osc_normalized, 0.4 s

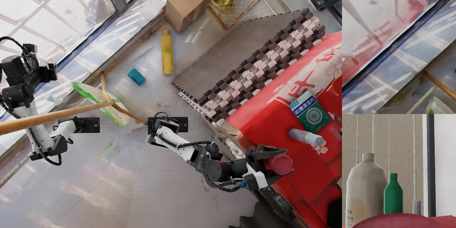R -17 -522 154, 30 -81 50, -94 -34 0, 52. L 274 274 -267, 48 -2 -88, 0 -100 2, 93. Camera 158 -199 852, -7 -3 -100, 0 -100 3

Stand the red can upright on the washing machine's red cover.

[-0.281, -0.116, 0.030, -0.088, -0.009, -0.190, 0.76, 0.001, -0.005, -0.001, -0.001, -0.003, -0.002, -1.00]
